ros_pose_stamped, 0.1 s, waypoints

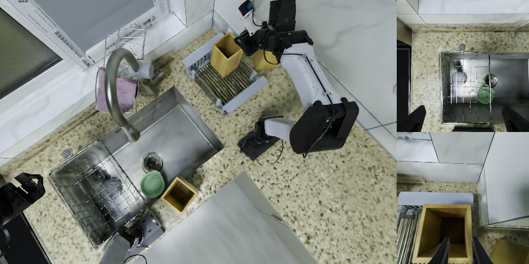R 322 -421 201, 73 3 -68, 5 -100 0, 29. L 270 357 317, 45 1 -89, 0 -100 -1, 95. Camera 39 -16 822, 16 -12 -98, -61 -79 0
right_pose: {position: {x: 0.3218, y: -0.4211, z: 0.2014}, orientation: {x: -0.916, y: -0.023, z: -0.401, w: 0.008}}
right_gripper: {position: 0.0292}
left_pose: {position: {x: 0.2702, y: 0.3573, z: 0.3173}, orientation: {x: -0.972, y: -0.001, z: -0.234, w: 0.004}}
left_gripper: {position: 0.0946}

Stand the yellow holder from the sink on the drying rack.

right_pose: {position: {x: 0.2971, y: -0.3700, z: 0.2072}, orientation: {x: -0.918, y: -0.015, z: -0.397, w: 0.013}}
right_gripper: {position: 0.0299}
left_pose: {position: {x: 0.2701, y: 0.3573, z: 0.3174}, orientation: {x: -0.972, y: -0.001, z: -0.234, w: 0.004}}
